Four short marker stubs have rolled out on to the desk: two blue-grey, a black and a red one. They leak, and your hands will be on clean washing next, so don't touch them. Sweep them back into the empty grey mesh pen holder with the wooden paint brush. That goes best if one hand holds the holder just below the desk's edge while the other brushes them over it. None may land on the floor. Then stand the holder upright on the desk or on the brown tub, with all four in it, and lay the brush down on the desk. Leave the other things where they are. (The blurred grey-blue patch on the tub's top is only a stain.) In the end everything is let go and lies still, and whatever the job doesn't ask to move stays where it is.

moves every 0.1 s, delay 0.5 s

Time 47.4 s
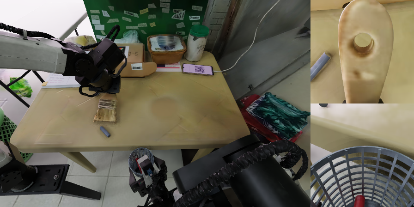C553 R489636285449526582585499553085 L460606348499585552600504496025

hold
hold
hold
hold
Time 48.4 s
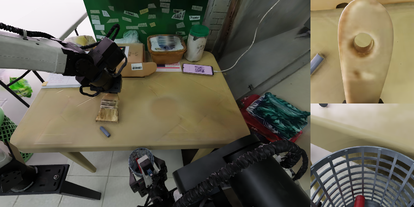C553 R489636285449526582585499553085 L462606348503585552600500495025

R463503499501499496490
R462504502501499495490
R460505501501498494490
R463505499500497495490
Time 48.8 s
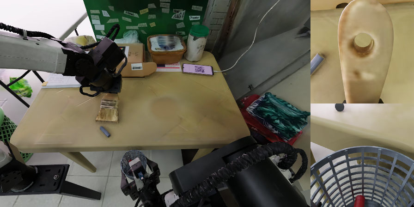C553 R481635282449526582585502553085 L462606348503585552600500495025

R467506501500497495490
R471506504499497495490
R478507506499497495490 L499500499
R484506507499496495490 L499501497
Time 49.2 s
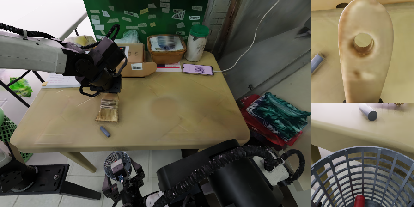C553 R468634281450524583586503551085 L462606348503585552600500495025

R491507504499496496490 L498503492
R493507500498496497490 L498505487
R493505497497496499490 L496506479
R493503496497496500490 L494507473
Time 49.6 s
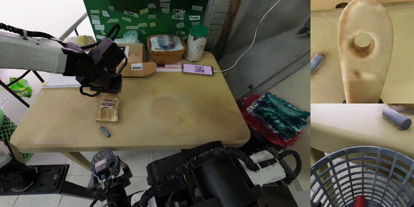C553 R458634282451524584586501550085 L462606348503585552600500495025

R493503497497496500490 L492505469
R493503497497497500490 L491503467
R494502497498497501490 L490504467501497501490
R495501498 L488505467500497502490
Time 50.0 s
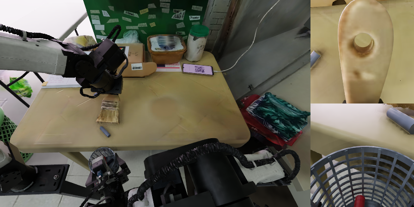C553 R457634284452525584586497550085 L463606346504586552600500494025

R497501499 L486508468499496503490
L485509470499496504490
L484508472499496505490
R499498500 L484508474499497505490
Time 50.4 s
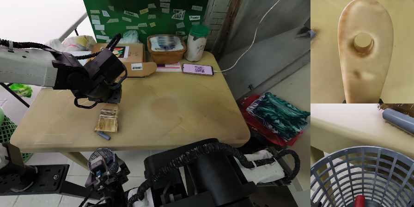C553 R456635284450526583585497552085 L464606336506585552600498492025

L483506478499497505490
L483506481499497505490
L483499491499497506490
L484493500499497506490
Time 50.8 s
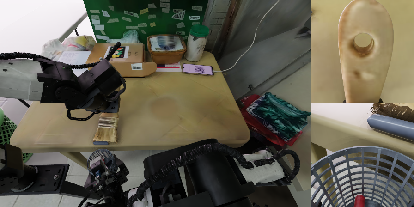C553 R455636283449527582584498554085 L465606327508584553600496492025

L483482513501497506490
L486471523504497505490
L487472525505497504490
L482476528508498505490
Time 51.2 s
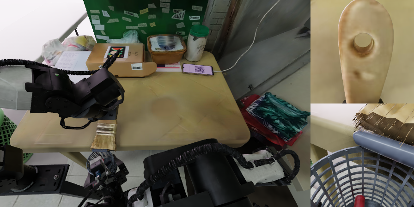C553 R455635283449527582584499554085 L464605320508584553600495492025

L478481531511498506490
L477482534513497506490
L479479540517496505490
L481477544520496504490
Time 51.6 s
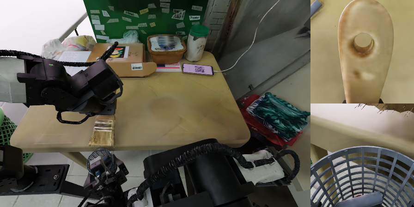C553 R455635283448527582584499554085 L463600324506584554600495496025

L483479542520497503490
L482479543522496503490
L481479543523496504490
L483481540522496503490
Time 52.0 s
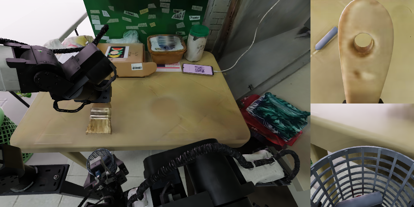C553 R455635283448527582584499554085 L458595332502579561600498499025

L483478542523495503490
L483477544525494503490
L486479539522495503490
L485482541523494504490
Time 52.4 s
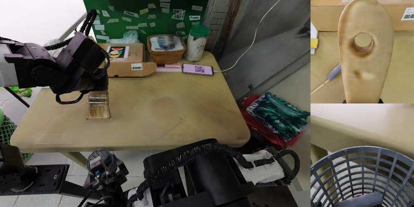C553 R455635283448527582584499554085 L454589343499568573600499503025

L485484543524494505490
L486489536520494505490
L485485537522494505490
L486479540526493505490
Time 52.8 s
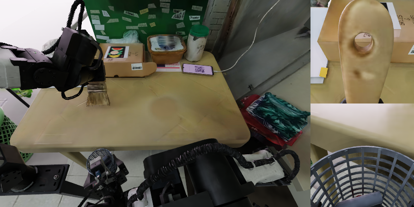C553 R455635283448527582584499554085 L449583354495553585600498507025

L487483532521494504490
L487487528520494504490
L488487525520495503490
L490499520517495502490
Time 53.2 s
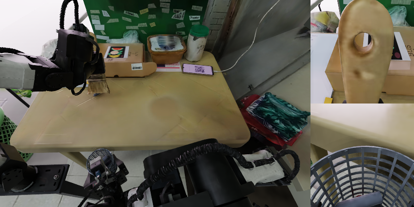C553 R455635283448527582584499554085 L446580365489537592599500512025

L490511512513496502490
L492510504509497502490
L493508501507498501490
L493507500506498500490
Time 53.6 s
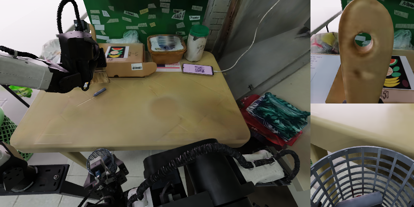C553 R455635283449526582584499554085 L444577375484520597599501516025

L493511499505498500490
L493515498503498501490
L494515498
L495513498
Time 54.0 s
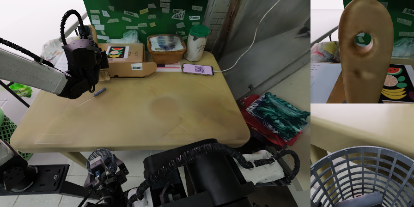C553 R455635283449526582585499553085 L443580378482511598598501518025

L495513498
L495514497
L494512498
L494509498
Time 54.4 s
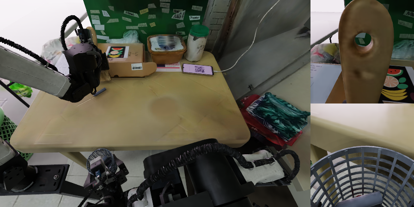C553 R455635283449526582585499553085 L442582378481508598598500519025

L495507499
L495507498
L495508498
L495508498
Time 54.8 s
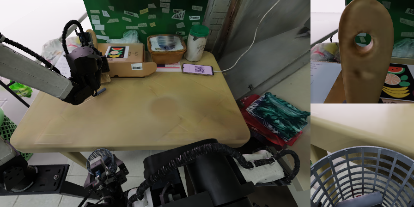C553 R455635283449526582585499553085 L442584378481508598598499520025

L496507499
L498502500
L499498500
L499497500
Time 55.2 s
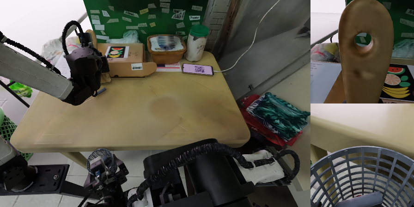C553 R455635283449526582585499553085 L442584378480507598598499520025

hold
hold
hold
hold
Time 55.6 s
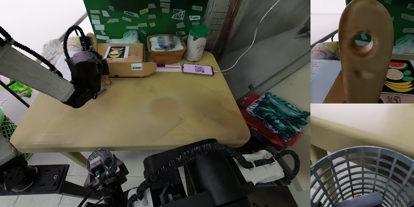C553 R455635283449526582585499553085 L441587377480507598598501520025

L500502499
L501502497
L501504494
L503505491
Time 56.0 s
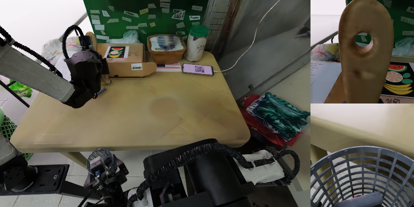C553 R455635283449526582585499553085 L441586377480506598598500520025

L504504485
L508502480
L511499471
L511498464
L511498459
L510499457
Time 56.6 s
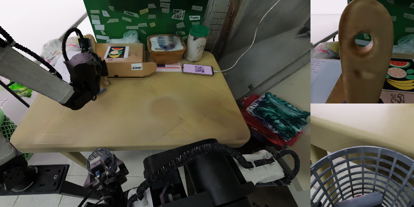C553 R455635283449526582585499553085 L440588376479507598598502521025

L509499458
L507499458
L506499458
L505499457
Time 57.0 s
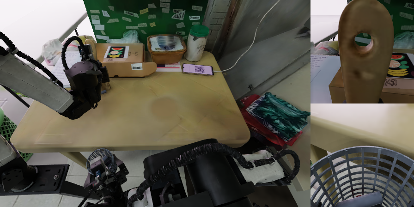C553 R455635283449526582585499553085 L443588367480505598598501520025

L504499458
L503499459
L501498464499497500490
L499498468499496501490
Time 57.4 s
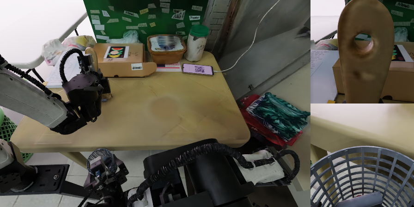C553 R455635283449526582585499553085 L447588354482505598598502518025

L496491481499496502490
L494484491498496502490
L490478506495496502490
L490475516492496501490
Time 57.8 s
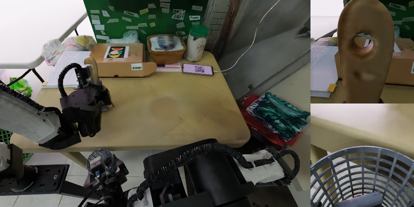C553 R455635283449526582585499553085 L451588340483504598599500517025

L487485527485495500490
L485501531478496501490
L482518531472497501490
L478526528468497500490
